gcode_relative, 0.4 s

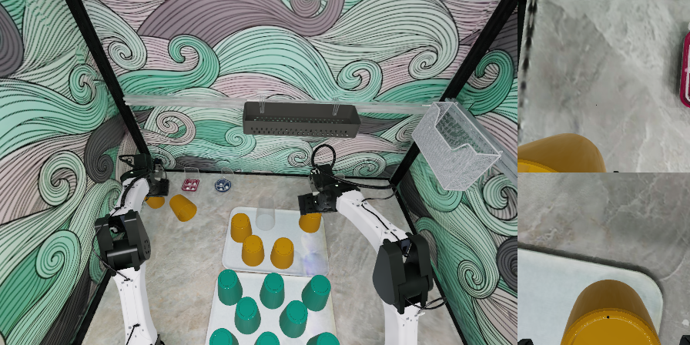R 498 -142 111, 45 10 -89, 18 -98 -2, 86. L 578 466 69, 52 9 -85, 7 -100 -6, 13. Camera -46 39 852, 69 3 -72, 5 -100 1

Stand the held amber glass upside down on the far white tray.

T1 G91 G1 X-24.6 Y25.5 Z27.7 A14.9 B1.4 C-0.9 S86.7
T2 G91 G1 X-6.2 Y-1.5 Z35.9 A-1.4 B-4.0 C-0.1 S0.2
